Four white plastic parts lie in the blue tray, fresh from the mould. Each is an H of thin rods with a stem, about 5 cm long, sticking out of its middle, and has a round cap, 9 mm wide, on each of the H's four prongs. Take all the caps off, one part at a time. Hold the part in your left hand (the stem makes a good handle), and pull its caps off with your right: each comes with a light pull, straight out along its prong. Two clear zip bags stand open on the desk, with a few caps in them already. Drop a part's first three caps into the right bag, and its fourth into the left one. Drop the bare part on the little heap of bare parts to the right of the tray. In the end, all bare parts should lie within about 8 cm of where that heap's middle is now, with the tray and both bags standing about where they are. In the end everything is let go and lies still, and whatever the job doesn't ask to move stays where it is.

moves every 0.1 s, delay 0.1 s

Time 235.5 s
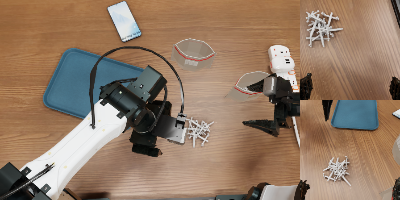C572 R565677300418555518522501597085 L514692283544588485472497404085

done
